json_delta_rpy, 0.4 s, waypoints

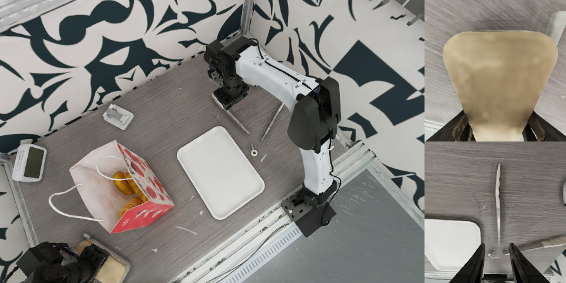R 416 -255 105, -2 -1 -100, 9 -100 1, 39. L 214 386 25, -2 1 -100, 47 -88 -2, 62. Camera 149 -10 747, 27 -17 -95, -55 -83 -1

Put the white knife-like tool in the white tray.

{"right": {"position": {"x": 1.7, "y": -2.7, "z": -18.4}, "rotation": {"roll": 0.0, "pitch": -0.2, "yaw": 0.5}}, "left": {"position": {"x": -2.4, "y": -2.1, "z": 31.5}, "rotation": {"roll": -0.1, "pitch": -0.2, "yaw": 1.5}, "grip": 0.61}}
